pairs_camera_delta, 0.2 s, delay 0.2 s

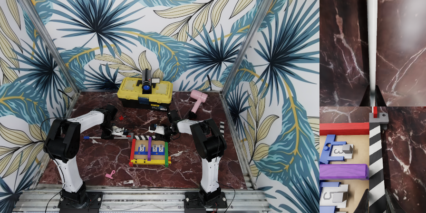R -24 192 959, -72 43 54, 1 -78 62, 22. L -303 192 961, -6 62 79, -1 79 -62, 6. Camera 898, 2 -62 -79

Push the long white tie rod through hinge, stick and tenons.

R: position x=-2 y=+1 z=+0 rotation rx=+0.2 ry=-0.1 rz=-0.4 grip=-12 | L: position x=+25 y=+1 z=+0 rotation rx=-0.3 ry=-0.3 rz=-0.4 grip=-6
